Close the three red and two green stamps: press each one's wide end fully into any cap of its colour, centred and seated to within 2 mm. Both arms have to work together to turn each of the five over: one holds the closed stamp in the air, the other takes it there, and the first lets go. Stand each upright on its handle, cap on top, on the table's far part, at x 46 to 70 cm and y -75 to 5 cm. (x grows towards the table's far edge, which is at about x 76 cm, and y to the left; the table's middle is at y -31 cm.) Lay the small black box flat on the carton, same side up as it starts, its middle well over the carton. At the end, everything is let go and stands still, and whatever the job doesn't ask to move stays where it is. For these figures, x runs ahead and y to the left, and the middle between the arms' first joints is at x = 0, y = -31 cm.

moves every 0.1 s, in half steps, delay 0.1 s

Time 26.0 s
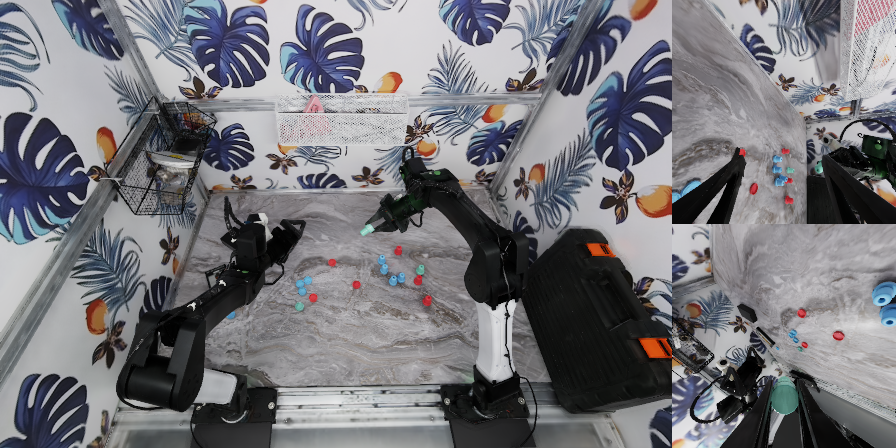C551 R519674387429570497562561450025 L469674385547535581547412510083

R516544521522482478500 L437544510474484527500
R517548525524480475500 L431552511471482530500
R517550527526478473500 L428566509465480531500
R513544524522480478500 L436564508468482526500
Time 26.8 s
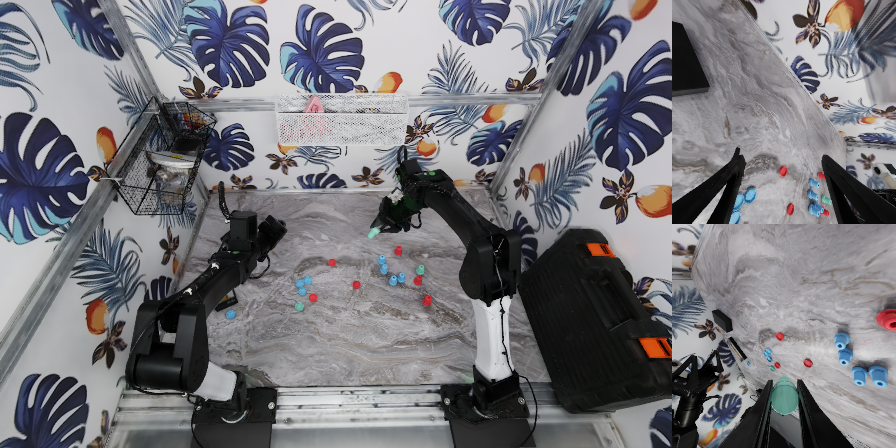C551 R524683393445584505580554475025 L449682390520559579563431536083

R510548535530478474500 L421564502467478529500
R509548529524480477500 L431556502470480526500
R509554529526478475500 L425556502469478528500
R512558530526478473500 L420558498467478530500
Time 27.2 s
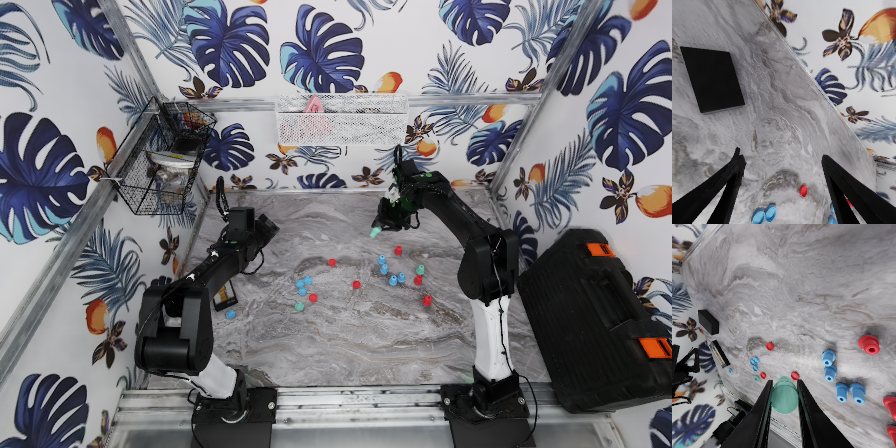C551 R526685396453588512587548489025 L440688393504568574567444548083

R509554527522480476500 L429550499470480526500
R509556529524480475500 L422556498466478527500
R512558530527478473500 L418558495465476529500
R509552527524480475500 L430550497470480526500
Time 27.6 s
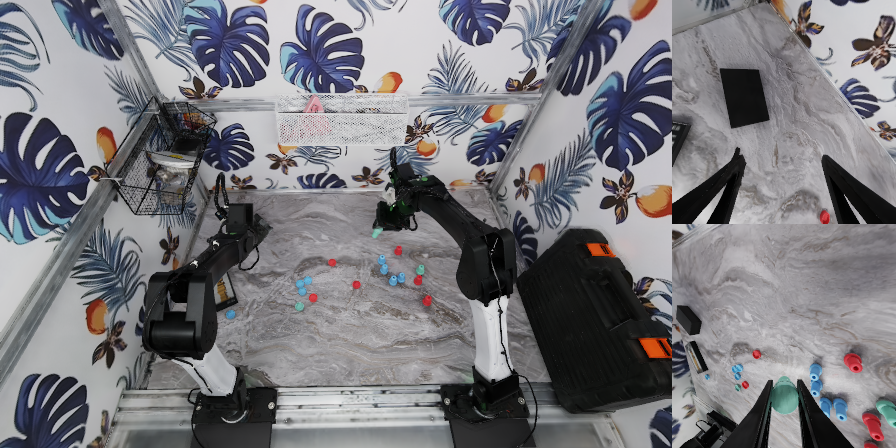C551 R527690399461590518592539502025 L430692396488574566568457560083

R510548531528480475500 L424554494467478529500
R508542535532478474500 L420556496465476531500
R507540529526480477500 L431548499468478526500
R508536531530480476500 L429552503466476527500
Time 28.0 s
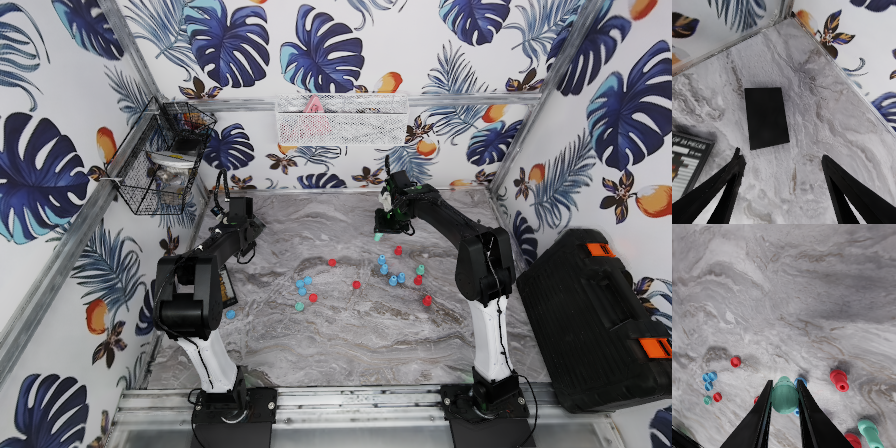C551 R529697401470592525595527514025 L420697400472577557566472570083

R508532535534478475500 L430554507464476527500
R507530529529482478500 L441548509470478524500
R505526530533480478500 L452546503471482520500
R503522536536478477500 L463540497473484517500
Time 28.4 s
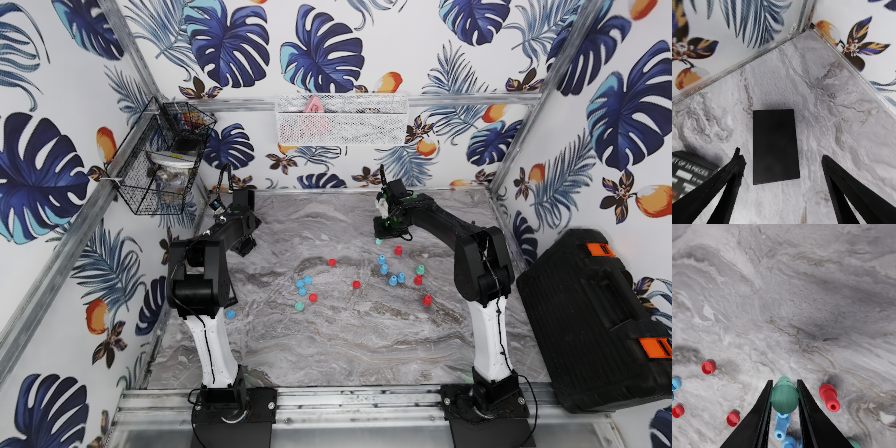C551 R530704403477592531596516525025 L413701406459578548562486577083

R503524528534480477500 L470534505478486512500
R499512527531482482500 L474534503479490508500
R496506525524488489500 L480536491480492504500
R496502525519492494500 L485534484482492503500
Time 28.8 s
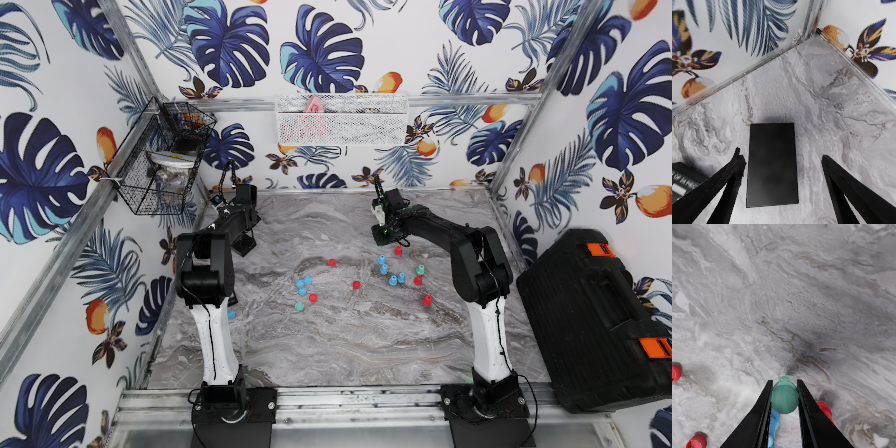C551 R531711404483591539594503535025 L410703411453577543560492580083

R498502521516496497500 L484532481484492501500
R499510514512498498500 L484532481484494501500
R498510509508498499500 L486530480484494501500
R498512509506498499500 L486530478484494501500
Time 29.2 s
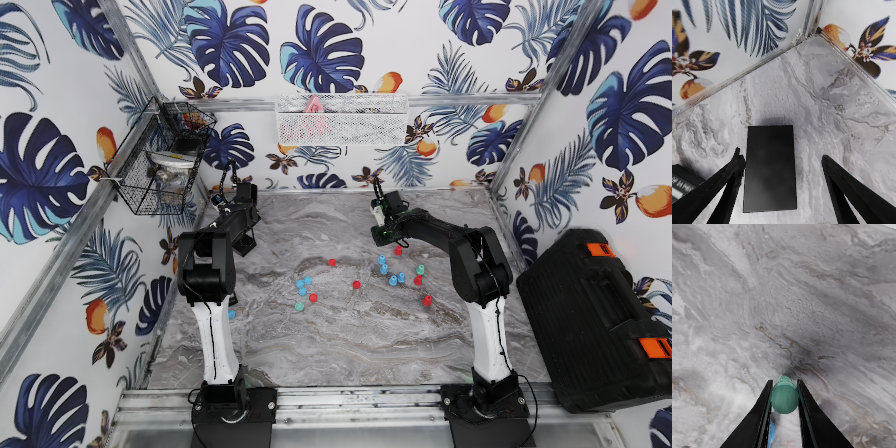C551 R531712406483589543593501536025 L409703412452577543560493580083

R498514509506498499500 L486530478484494501500
R499520506 L485530476486494501500
R499520504 L485530476486494501500
R499518504 L487530476486494501500
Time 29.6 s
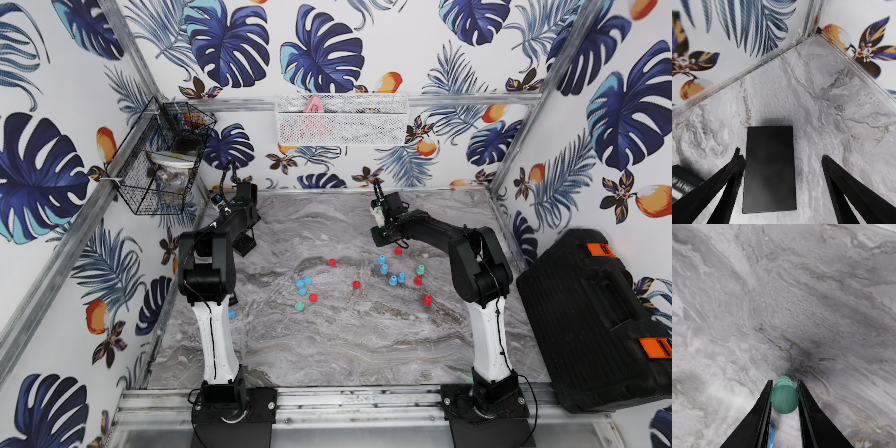C551 R531713407482588544593500536025 L409703412452577542560493580083

R499514506 L487530476486494501500
R499516504 L487530476486494501500
R500516502 L487530476486494501500
R500516502 L487530476486494501500
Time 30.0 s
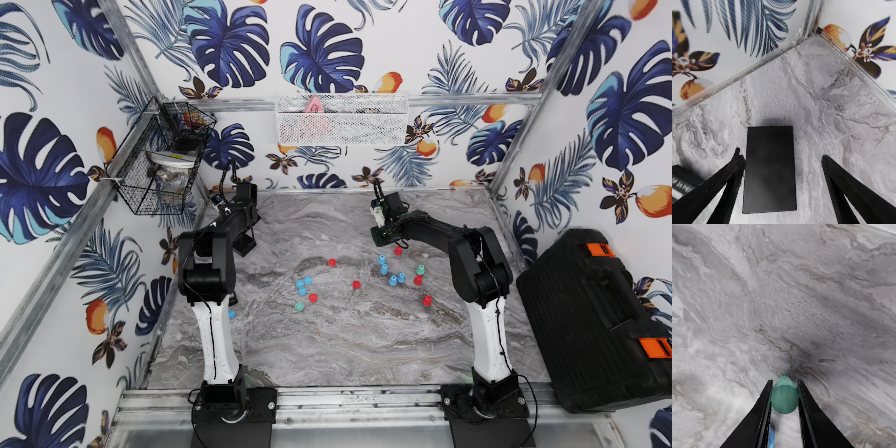C551 R531712407482588545593500536025 L409703412452577542560493580083

R500516502 L488528478486494501500
R500516502 L491520483490496500500
R500516502 L496510491494496501500
R500516502
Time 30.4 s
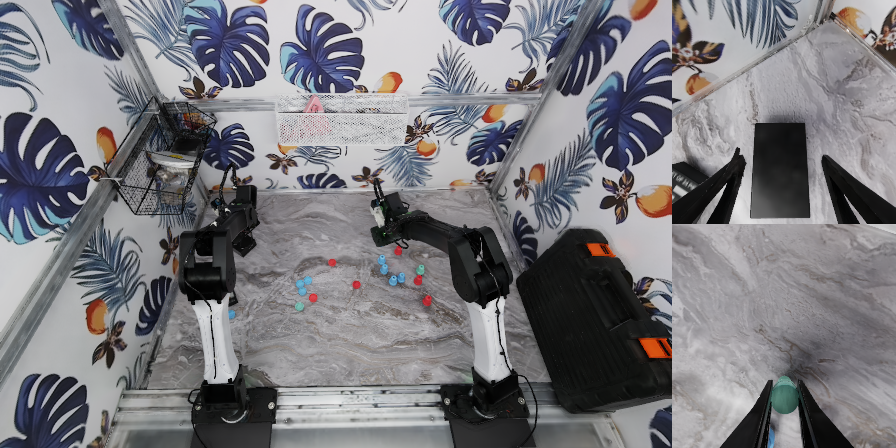C551 R531712407482588545593500536025 L408707409451579537558498581083

R500516502
R500516502
R500514502
R500512500
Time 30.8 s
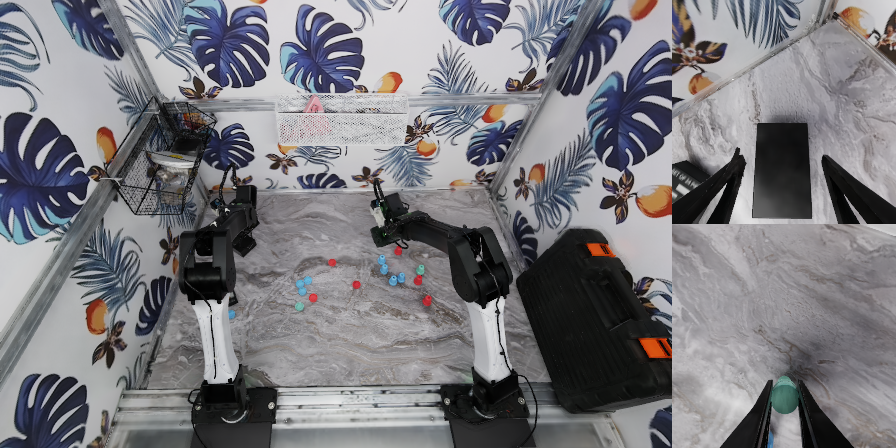C551 R531713407482587546593500537025 L407707409451579536558499582083

R500512500
R500510500
R500510498
R500510498
R500510498
R500510498
R500510498
R500510498
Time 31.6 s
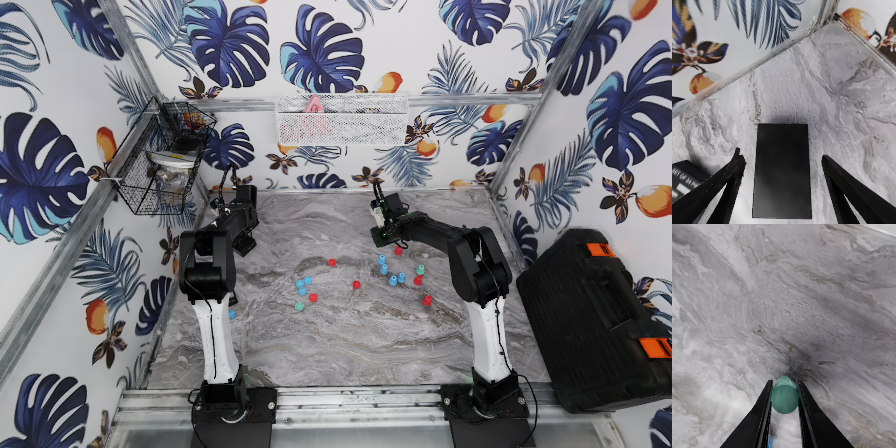C551 R531713408482587546593499537025 L407707409450579536557499582083

R500508498
R500506498
R500506498
R500508498 L502508498
R500512498 L503516495
R502512498498500498522 L503526493
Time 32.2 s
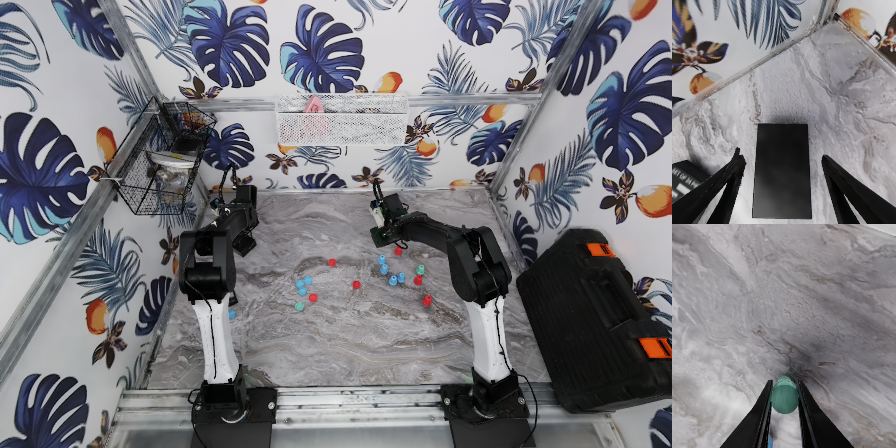C551 R531714408483587546593499537025 L407707409450579536557499582083

R501512496498500498522 L502538489
R501510496498500498513 L502546489
R499504496 L503548493
R500488498 L502544498
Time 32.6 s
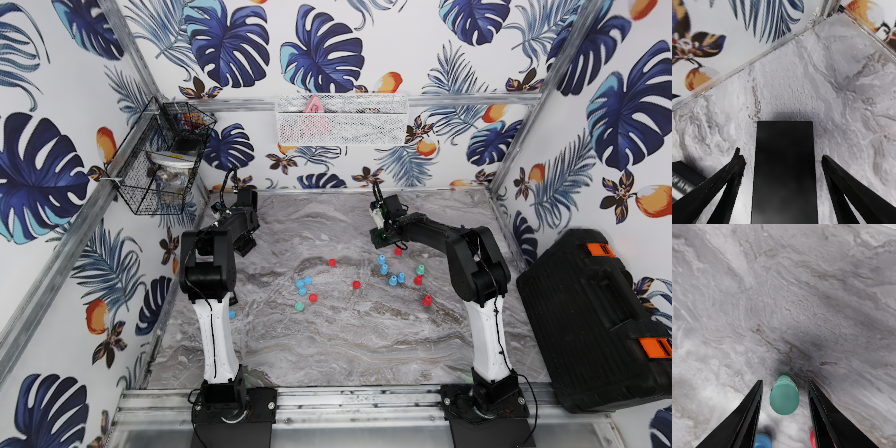C551 R531715407483587546593499537046 L407711408450579535557499582083

R500474498 L502538498
R502444498 L502530498
R502414500 L502522498
R498414502 L502516498
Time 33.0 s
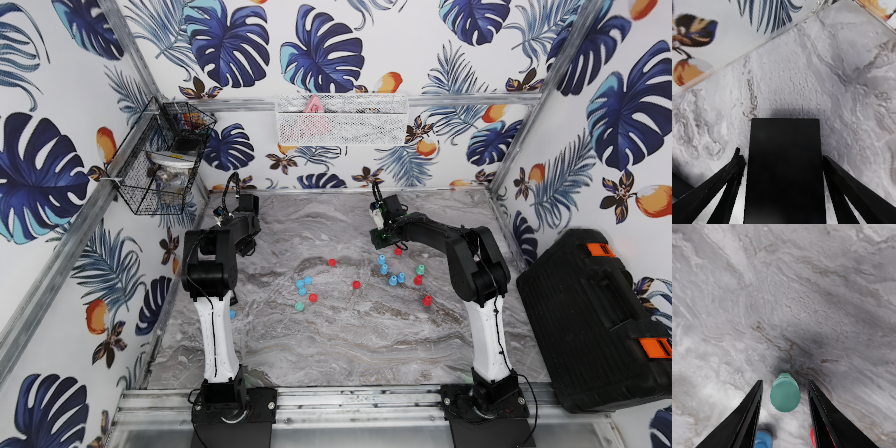C551 R531714407484588544593499537046 L407716408450579535557499582083

R523414490500504502494 L501512496
R548424471498506500494 L503512493
R570438459493510497500 L503514493
R579456455491514498500 L502514491
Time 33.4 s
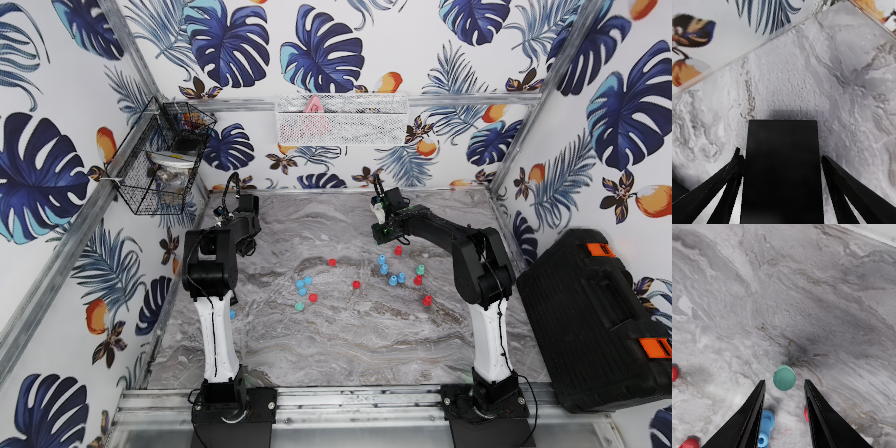C551 R533707405484589543593499537041 L407716409450579536557498582083

R578472461489514498500 L502514491
R565488466491512498500 L502514491
R549492471494510499500 L502512491
R534486477496508501500 L502512491
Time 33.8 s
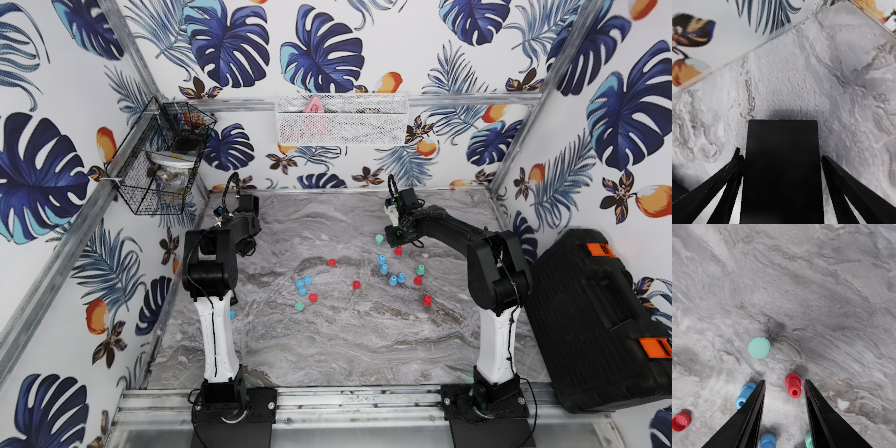C551 R543707400489591539595498531041 L407716408450579536557498582083

R523484490 L503510493
R516482499504504501500 L502506498
R513486502504504501500 L501506496
R511486504507504503500 L501506496
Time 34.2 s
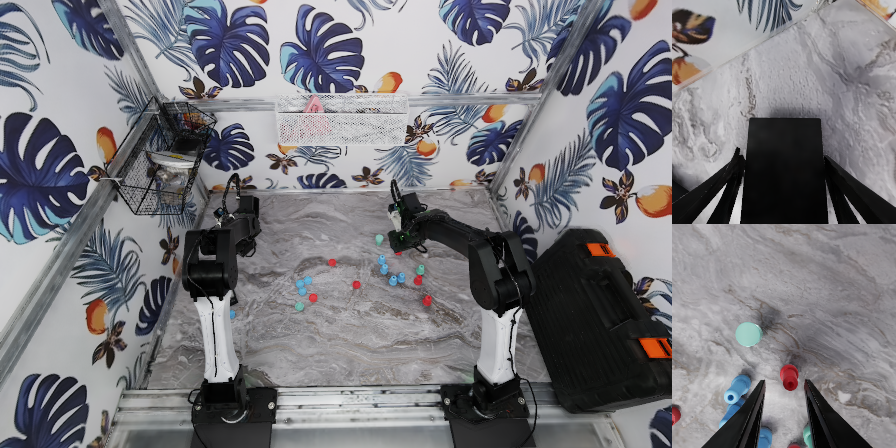C551 R545710397490593536595498530041 L407717408450579536557499582083

R510480508507504503500 L501506496
R509486506507504503500 L502504498
R508486509507504503500 L502504498
R509490506505504503500 L502504498
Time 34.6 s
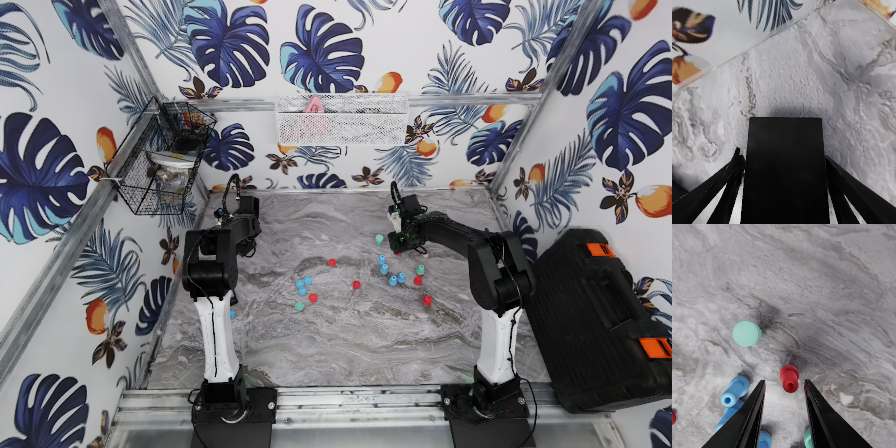C551 R545711397490593537595498530041 L407717408450579536557499582083

R509488506 L502504498
R509484506 L502504498
R509486504 L502504498
R511486504 L502504498
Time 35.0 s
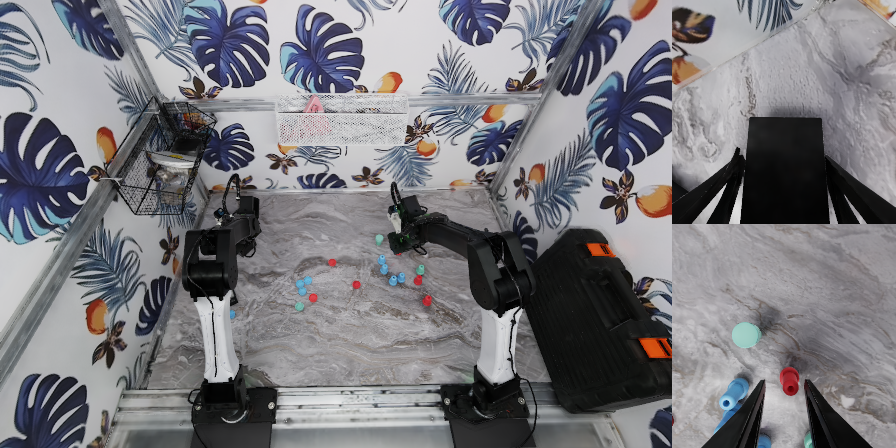C551 R545712397490592538595498530041 L407717408450579536557499582083

R511486504
R511486502
R511486502
R511486502
R511486504
R511486504
R511486504
R511486504
R511486502
R509486502
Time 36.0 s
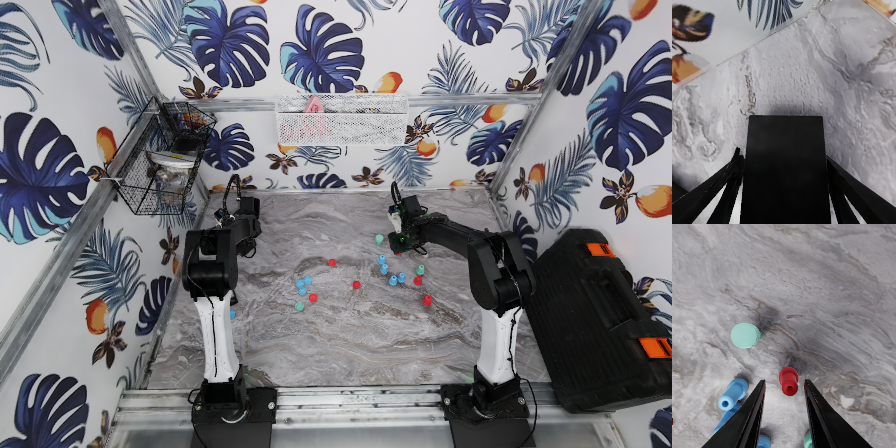C551 R546712397490592538595498530041 L407717408450579536557499582083

R504486501
R500486500
R500486500
R500486500
R500486500
R500486500
R500486500
R500486500
R500488500
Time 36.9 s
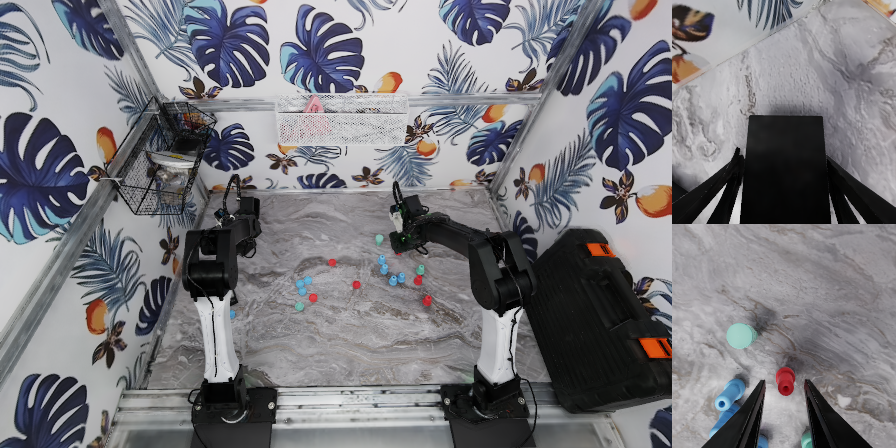C551 R547711398490592538596498529041 L407717408450579536557499582083

R502492500
hold
hold
hold
